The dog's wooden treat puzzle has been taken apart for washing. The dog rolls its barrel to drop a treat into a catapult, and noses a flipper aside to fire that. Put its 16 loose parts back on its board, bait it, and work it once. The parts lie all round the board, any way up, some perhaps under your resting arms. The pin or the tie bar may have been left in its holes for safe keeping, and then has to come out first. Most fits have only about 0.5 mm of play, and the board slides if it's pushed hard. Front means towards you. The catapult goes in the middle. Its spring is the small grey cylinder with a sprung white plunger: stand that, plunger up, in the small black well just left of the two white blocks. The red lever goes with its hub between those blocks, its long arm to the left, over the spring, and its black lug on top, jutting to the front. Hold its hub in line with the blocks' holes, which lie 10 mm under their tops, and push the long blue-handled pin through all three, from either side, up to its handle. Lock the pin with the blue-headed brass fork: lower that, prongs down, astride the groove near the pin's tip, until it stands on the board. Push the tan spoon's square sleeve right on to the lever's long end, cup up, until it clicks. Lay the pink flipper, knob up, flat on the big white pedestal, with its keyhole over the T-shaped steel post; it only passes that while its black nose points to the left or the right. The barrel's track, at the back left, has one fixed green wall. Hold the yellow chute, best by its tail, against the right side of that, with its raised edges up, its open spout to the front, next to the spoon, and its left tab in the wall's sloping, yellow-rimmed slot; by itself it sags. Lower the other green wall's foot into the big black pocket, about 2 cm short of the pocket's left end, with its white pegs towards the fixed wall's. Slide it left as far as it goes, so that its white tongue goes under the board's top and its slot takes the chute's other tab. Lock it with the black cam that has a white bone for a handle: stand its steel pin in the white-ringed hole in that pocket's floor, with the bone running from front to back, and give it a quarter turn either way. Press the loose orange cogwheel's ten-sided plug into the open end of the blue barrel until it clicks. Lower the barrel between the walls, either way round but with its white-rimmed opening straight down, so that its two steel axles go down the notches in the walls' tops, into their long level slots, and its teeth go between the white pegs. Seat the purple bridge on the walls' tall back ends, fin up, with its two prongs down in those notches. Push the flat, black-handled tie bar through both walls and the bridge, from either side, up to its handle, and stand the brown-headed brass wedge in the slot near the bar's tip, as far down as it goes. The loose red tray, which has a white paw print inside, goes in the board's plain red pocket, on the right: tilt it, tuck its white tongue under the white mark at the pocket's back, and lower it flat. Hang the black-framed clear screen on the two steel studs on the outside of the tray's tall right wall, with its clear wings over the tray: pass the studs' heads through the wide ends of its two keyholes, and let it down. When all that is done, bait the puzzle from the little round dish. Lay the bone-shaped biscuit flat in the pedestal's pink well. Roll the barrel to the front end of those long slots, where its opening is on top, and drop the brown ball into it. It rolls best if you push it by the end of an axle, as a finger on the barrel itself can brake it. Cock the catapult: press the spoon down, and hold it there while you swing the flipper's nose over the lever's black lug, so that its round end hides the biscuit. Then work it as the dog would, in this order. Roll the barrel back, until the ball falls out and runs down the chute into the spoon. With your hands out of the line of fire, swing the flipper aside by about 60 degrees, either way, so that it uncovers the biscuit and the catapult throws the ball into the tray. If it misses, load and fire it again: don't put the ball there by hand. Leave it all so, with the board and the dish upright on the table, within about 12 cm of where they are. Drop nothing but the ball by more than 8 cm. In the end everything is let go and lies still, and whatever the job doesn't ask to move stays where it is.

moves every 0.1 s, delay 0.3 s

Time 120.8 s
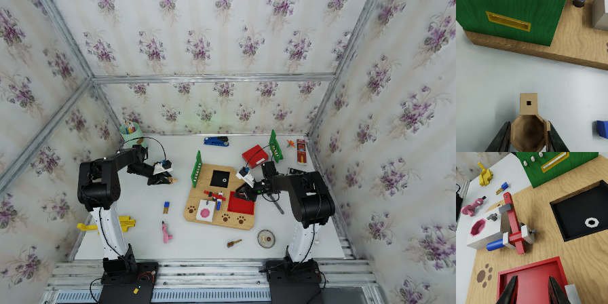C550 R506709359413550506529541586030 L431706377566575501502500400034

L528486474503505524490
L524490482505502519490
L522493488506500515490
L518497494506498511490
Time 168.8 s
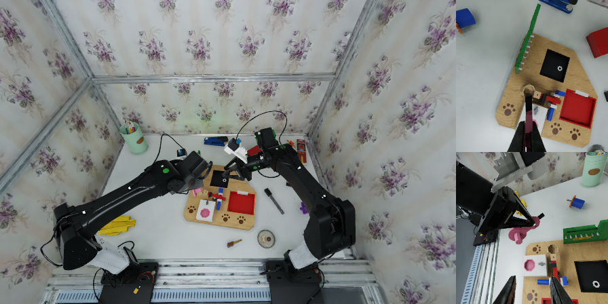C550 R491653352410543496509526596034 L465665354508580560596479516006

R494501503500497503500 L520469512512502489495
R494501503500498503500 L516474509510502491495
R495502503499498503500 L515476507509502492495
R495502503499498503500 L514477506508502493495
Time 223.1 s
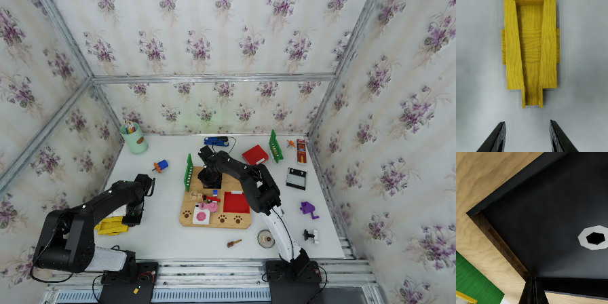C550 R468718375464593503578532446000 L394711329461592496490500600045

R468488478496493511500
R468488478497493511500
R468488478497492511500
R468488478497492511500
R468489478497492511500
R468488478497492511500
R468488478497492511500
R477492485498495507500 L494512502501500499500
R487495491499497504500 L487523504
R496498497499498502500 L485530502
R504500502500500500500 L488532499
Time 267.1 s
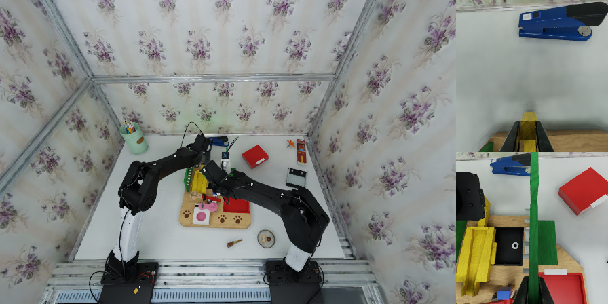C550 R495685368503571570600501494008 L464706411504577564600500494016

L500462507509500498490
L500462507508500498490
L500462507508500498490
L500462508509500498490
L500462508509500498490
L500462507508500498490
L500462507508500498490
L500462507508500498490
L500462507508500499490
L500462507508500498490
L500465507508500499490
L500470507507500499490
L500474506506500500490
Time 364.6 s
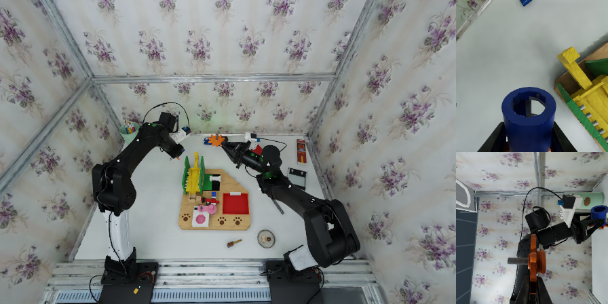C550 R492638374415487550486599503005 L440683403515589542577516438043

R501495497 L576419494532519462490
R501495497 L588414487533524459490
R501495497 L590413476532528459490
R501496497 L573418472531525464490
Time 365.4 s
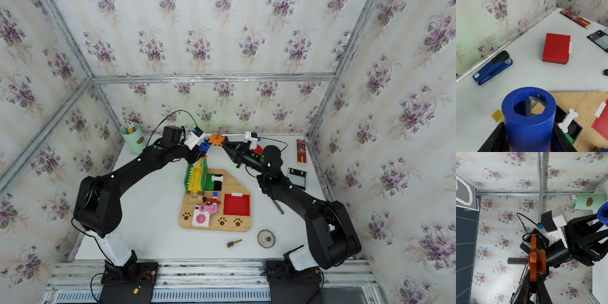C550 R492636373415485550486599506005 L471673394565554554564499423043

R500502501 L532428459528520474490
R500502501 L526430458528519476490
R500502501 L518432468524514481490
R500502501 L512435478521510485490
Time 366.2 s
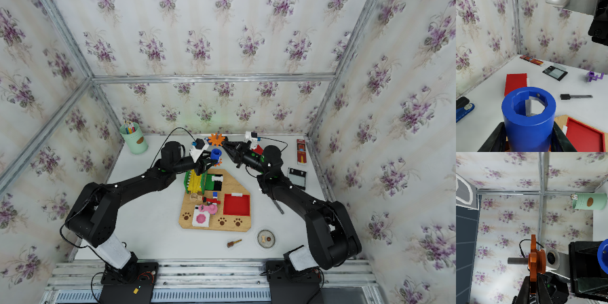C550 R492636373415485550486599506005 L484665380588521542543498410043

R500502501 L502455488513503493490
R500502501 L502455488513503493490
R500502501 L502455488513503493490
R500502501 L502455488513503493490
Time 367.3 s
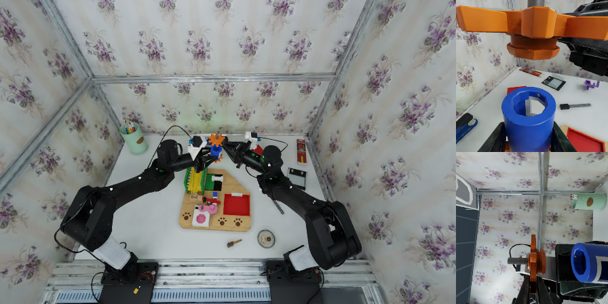C550 R492636373415485550486599506005 L485657378590513541541504409043

L501485496505501498490
L501485496505500498490
L501485496505500498490
L501485497505500498490
L500485497505500498490
L499485498505500498490
L499485498505500498490
L500485498505500498490
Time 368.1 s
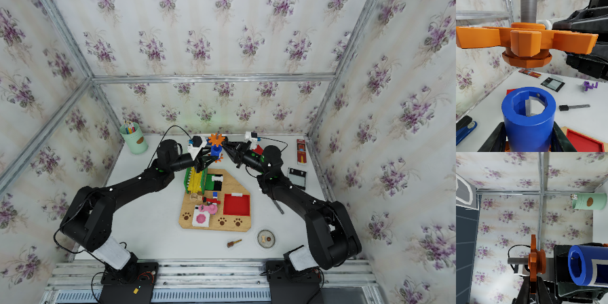C550 R492637373415485550486599505005 L485657377591513540540504409043

L499485498505500498490
L499485498505500498490
L500489498504500498490
L500496499501500499490
L500500500500500500490
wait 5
R500505500499500500496
R500510501498500500496
R500510501
R501509501498499500496
R501505500499499501496
R501504499499499501496
R500504499
R500504499
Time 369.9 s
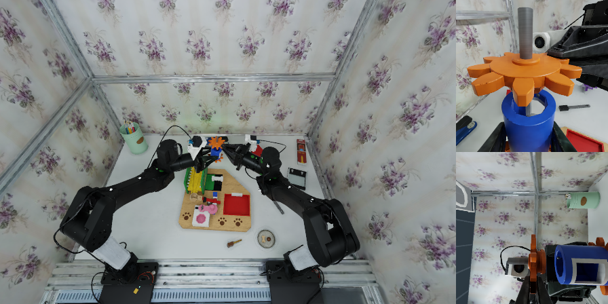C550 R492641374414488550488599502005 L485657377591513540540504409043

R499504499
R499503499
hold
R500497498
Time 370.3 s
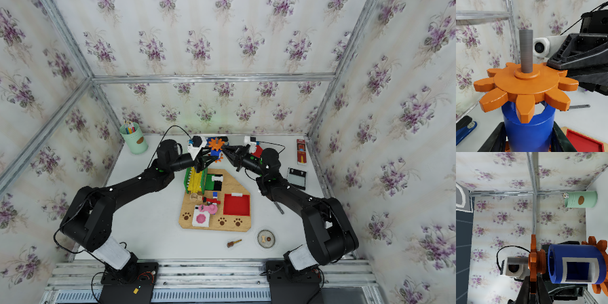C550 R492644374414489550488599501005 L485657377591513540540504409043

R500496498
R500496498
R500496499
R501496499
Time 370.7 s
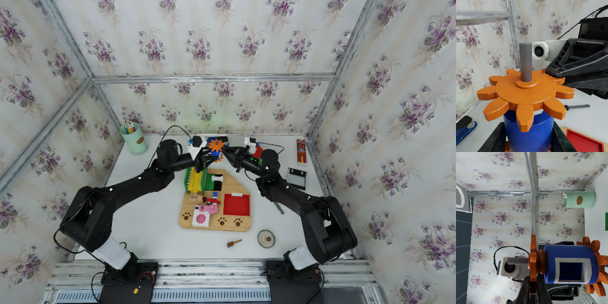C550 R492645374414489550488599501005 L485657377591513540540504409043

R501496499
R500496499
R500496498
R500496498
R500496499
R500496498
R500496498
R500496499
R500496499
R500496499
R500496499
R500496499
R500497499
R500498499
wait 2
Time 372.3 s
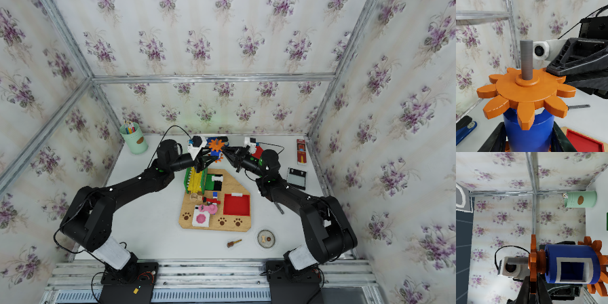C550 R492644374414488550487599501005 L485657377591513540540504409043

hold
hold
R500502500
R501503501
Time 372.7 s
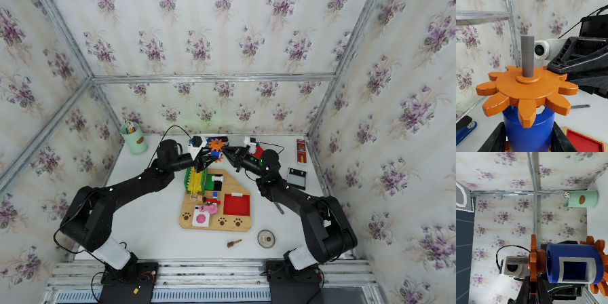C550 R491644374414488549487599502005 L485657377591513540540504409043

R501505501
R500506501
R501506501
R500505501
R500503500
R500503500
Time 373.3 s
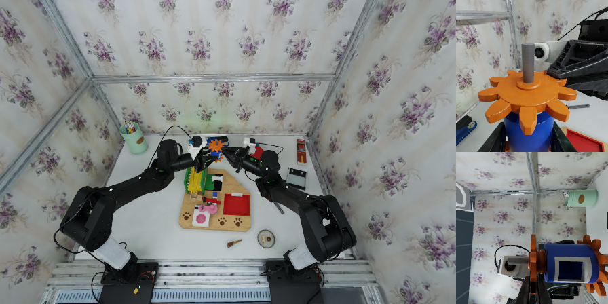C550 R491646374414488549487599501005 L485657377591513540540504409043

R501503500
R501503501
R500503501
R500503501
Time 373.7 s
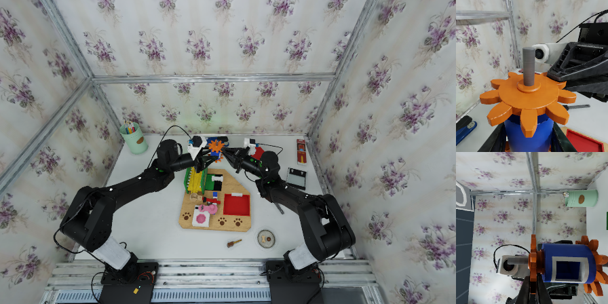C550 R491646374414487549486599502005 L485657377591513540540504408043

R500503501
R500503501
R500503501
R500503501
R500503501
R500502501
R500502501
R500502500
R500502500
R500502500
R501502501
R501502501
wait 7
R499514500496500498496 L501488500504500498490
R497527501492499497496 L501478499507501496490
R497526500492499497496 L502478499508501496490
R496534500489498495496 L502469498511501495490
R496535499488498495496 L502462498513502494490
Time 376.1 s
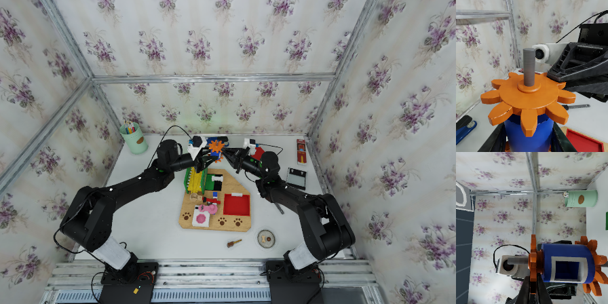C550 R492647374414487549486599502005 L485657377591514540540504409043

R496540499487498494496 L502457498515502493490
R496543499486498494496 L502455498515502492490
R496546499484498493496 L502450497517502491490
R496549499483498492496 L502447496518502491490
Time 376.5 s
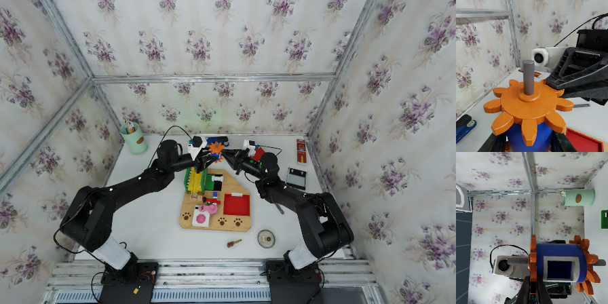C550 R491649374414488549486599500005 L485657377590514540540504409043

R496552499481498491496 L502444496518502490490
R496555498480498491496 L502441496519502490490
R496557498479498490496 L502438495520502489490
R496560498478498490496 L502435495521503489490
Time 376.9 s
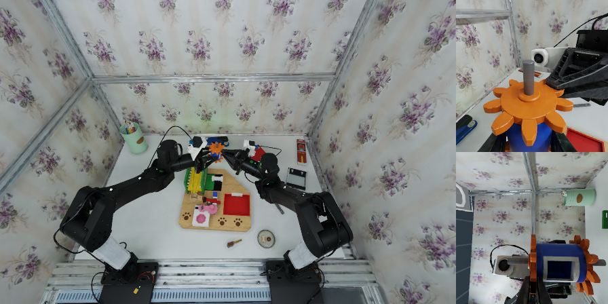C550 R491649374414487549486599501005 L485657377590514540540505408043

R497562498477498490496 L502433494522503488490
R497562498477498490496 L503433494522503488490
R497562498478498490496 L502433494522503488490
R497562498478498490496 L502433494522503488490
R497562498478498490496 L502433494522503488490
R496562498478498490496 L502433495522503488490
R496562498478498490496 L502433495522503488490
R497562498478498489496 L502434495522502488490
R497562498477498489496 L502434495522502488490
R496562498477498489496 L502434495522502488490
R496562498477498489496 L502434495522502488490
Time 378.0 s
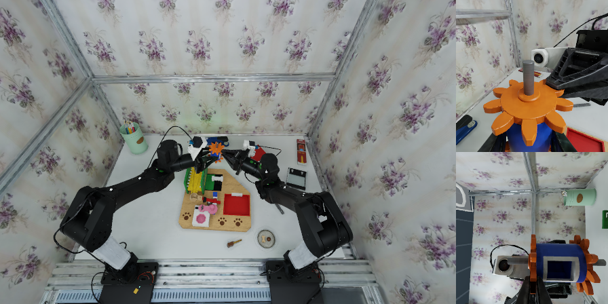C550 R491648373414487549486599501005 L485657377591514540540505408043

R497562498477498489496 L502434495522502488490
R497562498477498489496 L502434495521502488490
R497541499485498493496 L502458497514502493490
R498520501493499497496 L501482499506501497490
R499506500498500499496 L500500500500500500490
R500492500503500501496 L499519501494499503490
R500489500504501501496 L498528501491499504490
R501484499505501502496 L497535501489499506490
R500485499505500502496 L497536501489499506490
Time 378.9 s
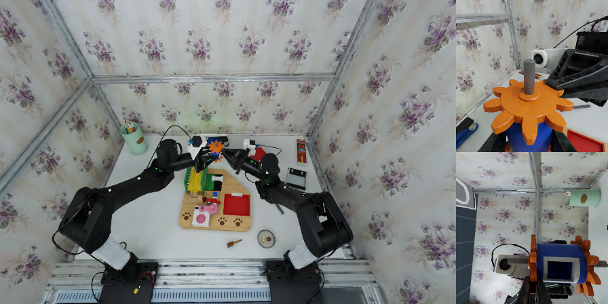C550 R491647373414484548484599504005 L485655377591512540540506408043

R500485499505500502496 L497536501489499506490
R499495499501500500496 L498527501492499504490
R497505500497499499496 L499518502495499502490
R498505501497499499496 L499518502495499502490
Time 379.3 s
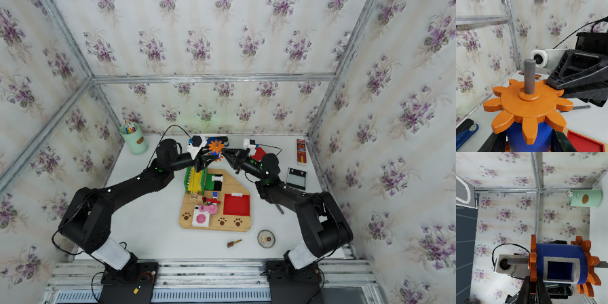C550 R492646373414483548484599505005 L485654377591512540540506408043

R498505500497499499496 L499518502495499503490
R498505501497500499496 L499519502495499503490
R498505501497500499496 L499519502495499503490
R498505501497500499496 L499519502495499503490
R498505501497499499496 L499519502495499503490
R498505501497500499496 L499519502495499503490
R498505501497500499496 L499519502495499502490
R498505501497500499496 L499518502495499502490
R498505501497500499496 L499518501495499502490
R498505501497500499496 L499518501495499502490
R498505501497500499496 L499518502495499502490
R499505501497500499496 L499518501495499502490
R500505502 L499518502495499502490
R500504502 L499517502495499502490
R500504502 L499517501496499502490
R499503501 L499517501496499502490
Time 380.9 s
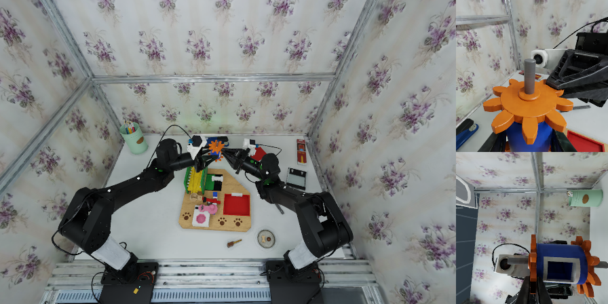C550 R491646373414484548484599505005 L485655377591512540540506408043

R499503501 L499516501496499502490
R499503501 L499516501496499502490
R500503501 L499516501496499502490
R500502501 L499516501496500502490
R500502501 L499515502496500502490
R500502501 L499515501497500502490
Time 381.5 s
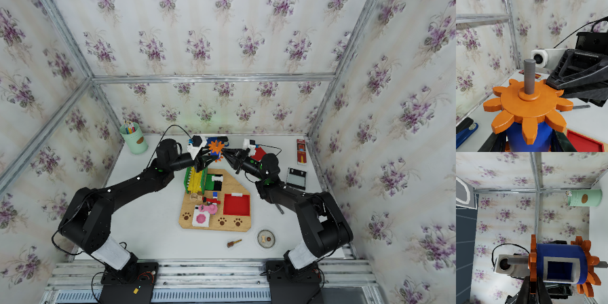C550 R491647373414484548484599504005 L485655377591513540540505408043

L499514501497500502490
L499514501497500501490
R501493500503500501514 L499514501497500501490
R502484499506501502509 L499514501497500501490
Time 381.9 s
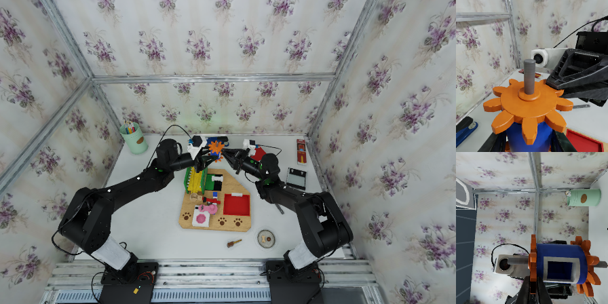C550 R491647373414485548484599503005 L485655377591513540540505409043

R510488495505501502506 L499514501497500502490
R517489490506500502500 L499516501496500502490
R531497489502502501527 L499516501496500502490
R544503490500505499528 L499516501496499502490
R552509509493512496515 L496524515498493512490
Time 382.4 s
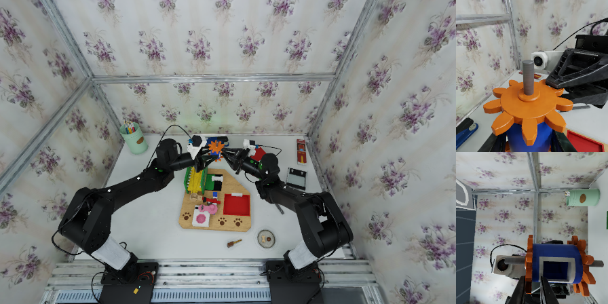C550 R492647373414485549484599503013 L485655377591512540540505408043

R553510526489518494500 L494533528499486523490
R556519537484522491500 L487542537500482535490
R560526542481525488500 L481555539499480545490
R566530537478527485500 L471570531496481552490
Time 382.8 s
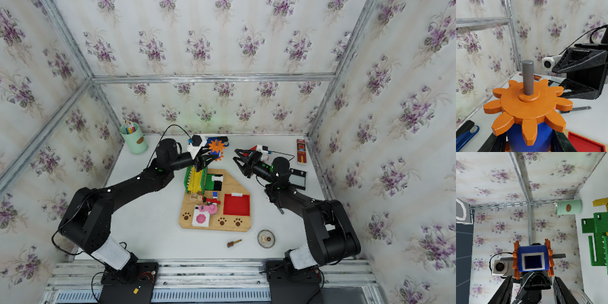C550 R509655376421496561488599491041 L485652379589513543542510410043

R571534531476528483500 L463579522493483557490
R574541517472527482500 L458578510491487559490
R577545506470526480500 L455572503490491558490
R577547490466524479500 L451564494490495558490
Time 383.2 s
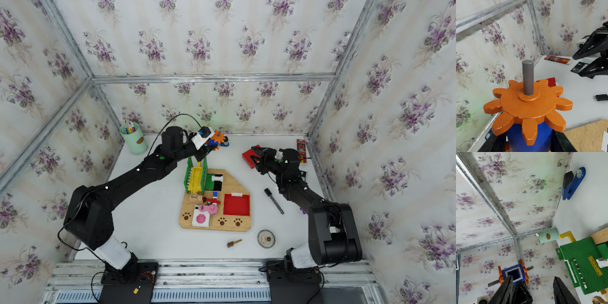C550 R529667388441524577494594466041 L482654391571535562551536422043

R576547478464522479500 L448559489489497557490
R572542461462518479500 L448553484487499556490
R570538450460516480500 L449548481486501554490
R564530436458512481500 L453547479485502548490
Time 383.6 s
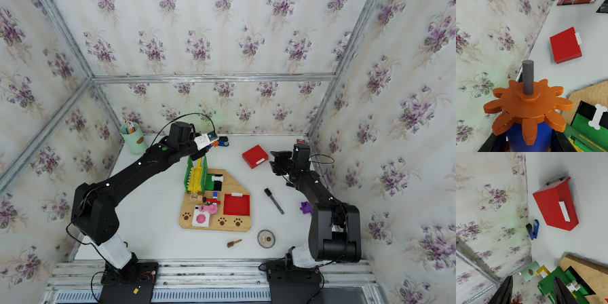C550 R553681387470560574496577436041 L472661394543560568536557427043

R559524428457509482500 L456548478485503543490
R548516424459505485500 L465554481486502533490
R540511424460503488500 L475558485487502524490
R530509433466501491500 L482553487488501517490
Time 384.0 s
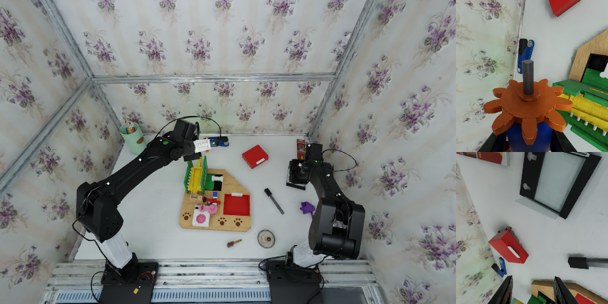C550 R573692371492589545493545411041 L463664391518573566513565425043

R524508442471499493500 L485547488488500514490
R516514463481498495500 L488537490490500511490
R512518480490498496500 L489533491491500510490
R508515493496498496500 L489533491491500510490
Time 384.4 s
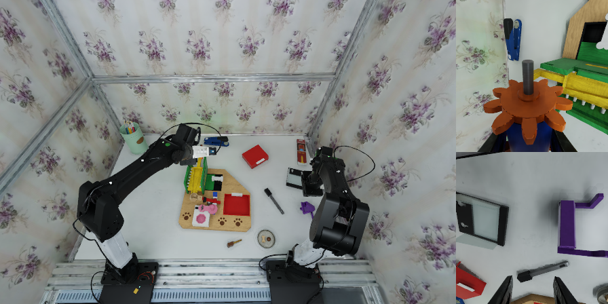C550 R583696350501600509491510401041 L459670390510577564504564423043

R506509499499499497500 L489533490490500510490
R507502505502499496500 L489534490490500510490
R507500507503499497500 L489534490490499510490
R507500507503499497500 L489534490490499510490
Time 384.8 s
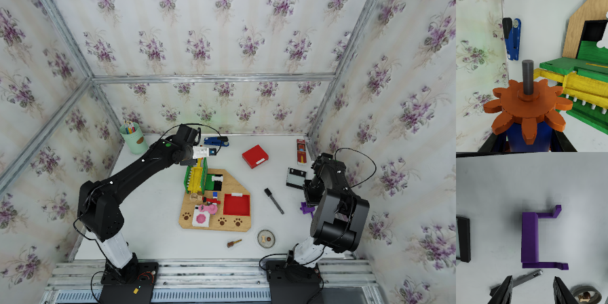C550 R584701344501600497493498400041 L459670390510576564504564423043

R506500506503499497500 L489534489490499510490
R506499506503500497500 L489534490490499510490
R506499506503500497500 L489534489490500510490
R506499506503500497500 L489534489490500510490
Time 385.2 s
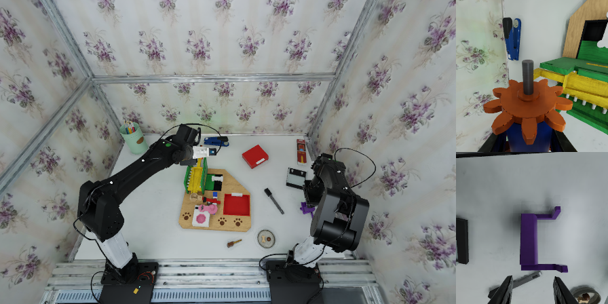C550 R584701344501600497493498400041 L459670390510576564503564423043

R506499506503500497500 L489534489490500510490
R506499506503500497500 L489534489490499510490
R506499506503500497500 L489534489490499510490
R504499504502500498500 L490531490490500509490
R503499502 L490527490491500508490
R502499501 L490525490491500508490
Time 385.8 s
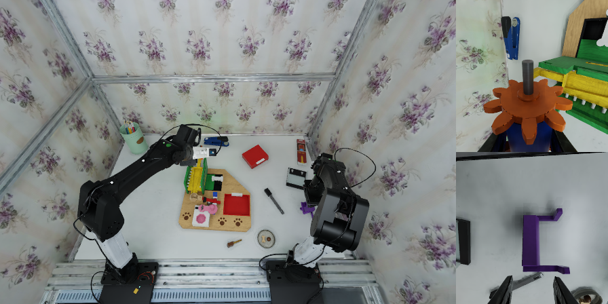C550 R585701345503600499493499400041 L459672390509577564503564423043

L490525490491500508490
L490525490491499508490
L491525490491499507490
L491525490492499507490
L491525490492499507490
L491525490492499507490
L491524491492499507490
L491523491492499507490
L491523491492499507490
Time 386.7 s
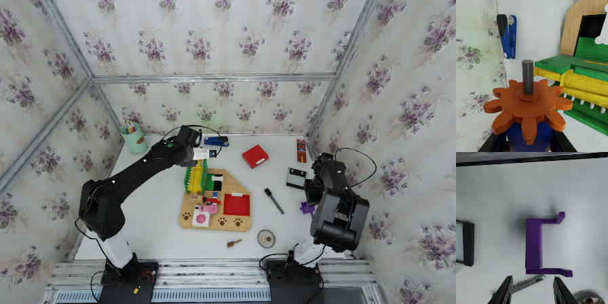C550 R586701345504600500493500400041 L458673390508577563502563422043

L491523491492499507490
L491523491492499507490
L491523491492499507490
L492521491493500506490
L493516492494500505490
L498504497498500501490
L504488504504500497490
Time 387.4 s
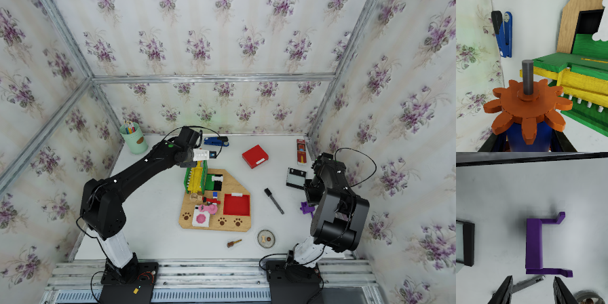C550 R586701345504600500493500400041 L457676389505580560500560420043

L506481507506501495490
L506482507506500495490
L506483506506500495490
L505483505505501496490
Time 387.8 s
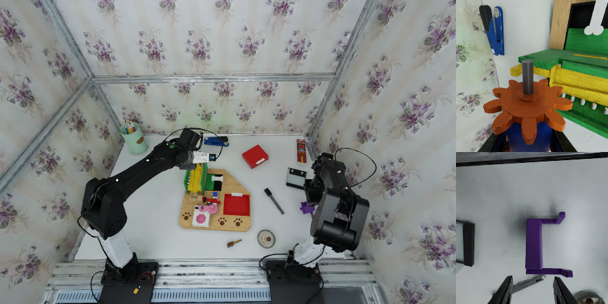C550 R586701345504600500493500400041 L457678388504581559499559419043

L505484504505500496490
L504484504504500496490
L504485504504500496490
L504484504504500496490
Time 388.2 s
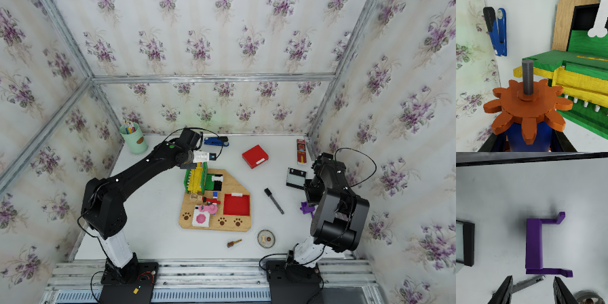C550 R586701345504600500493500400041 L457677389505580560500560420043

L504484504504500496490
L504485504504500496490
L504484504504500496490
L504484504504500496490
L504485504504500496490
L504484504504500496490
L504484504504500496490
L504484504504500496490
L504484504504500496490
L504485504504500496490
L504485504504500496490
L503486503504500497490
L502488502503500497490
L502488502503500497490
L503488502503500497490
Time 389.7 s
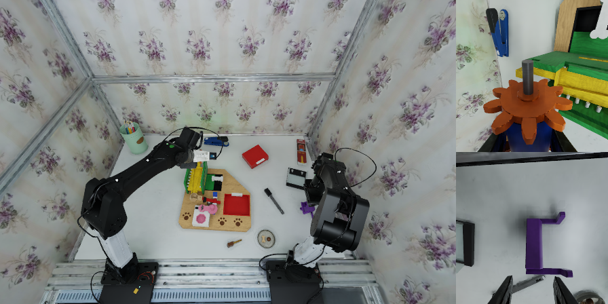C550 R586701345504600500493500400041 L457676389505580560500560420043

L502488502503500497490
L502488502503500497490
L502488502503500497490
L502488502503500497490
L502491501502501498490
L501495500501501500490
L500499498500501501490
L499503497499501502490
L499505496498502503490
L499508495497502504490
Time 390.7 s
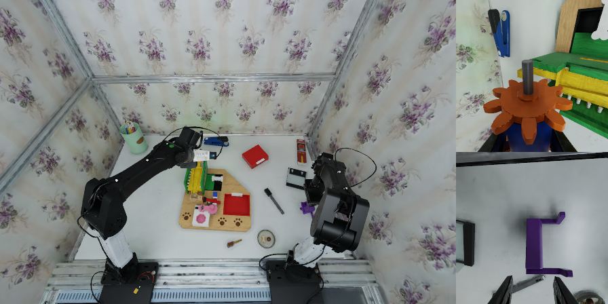C550 R586701345504600500493500400041 L458676389506579561500561421043

L498512493496503505490
L498514492495503506490
L497518493495502506490
L497521493495502505490
L496521494495501505490
L496524494495501505490
L496525495496501504490
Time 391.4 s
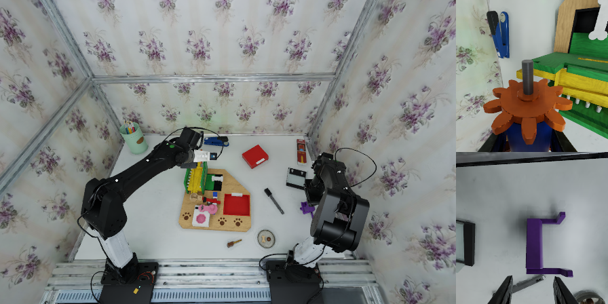C550 R586701345504600500493500400041 L458676389506579561499561421043

L497526495496501504490
L497525496496501504490
L498523497497501504490
L498522498497501504490
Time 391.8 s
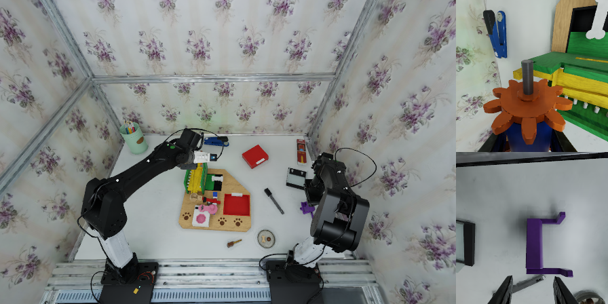C550 R586701345504600500493500400041 L458679388505580559498559420043

L498522497497501504490
L498520497497501504490
L498520497496501504490
L497519496496501504490
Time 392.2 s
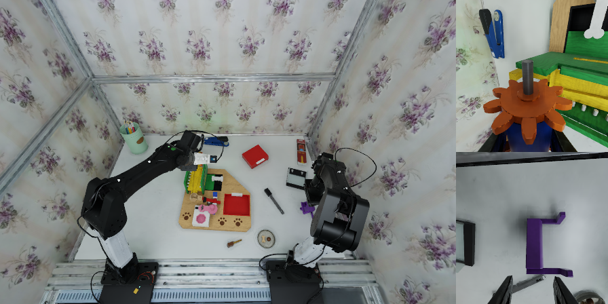C550 R586701345504600500493500400041 L458680388505580560498560420043

L497519496496501504490
L497519496496501504490
L497519496496501504490
L497519496496501504490
L497519496496501504490
L498517497496501504490
L498512498497501503490
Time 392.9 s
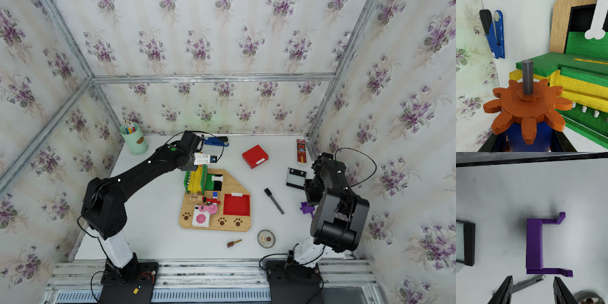C550 R586701345504600500493500400041 L458680388505580560498560420043

L499506499
L499502498
L499502498
L499502499
